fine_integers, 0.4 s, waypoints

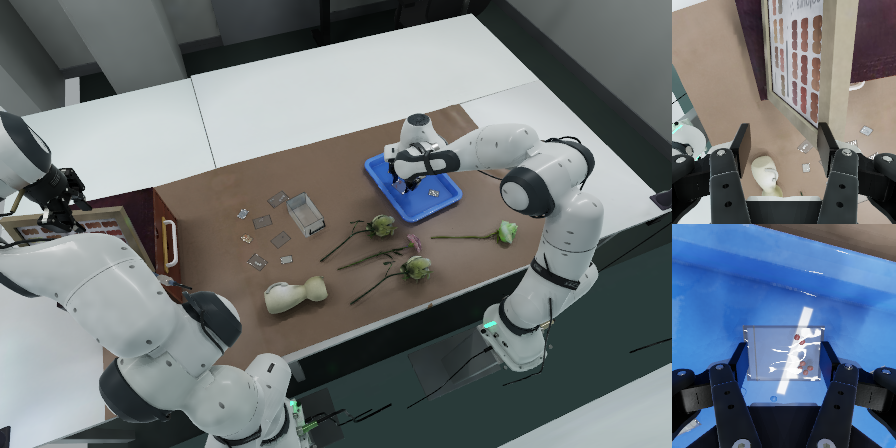R 588 -288 14, 0 0 -100, 93 36 0, 60. L 473 630 465, 0 0 -100, 96 -27 0, 55. Camera -121 250 1150, 48 -18 -86, -35 -94 0
58814,-28800,1411,-17767,-25897,-20,6033,47342,62990,46498,-25023,-18975,55,5469

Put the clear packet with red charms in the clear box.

58641,-23620,10352,-17961,-25672,5,4574,47333,62978,46499,-25024,-18977,55,5487
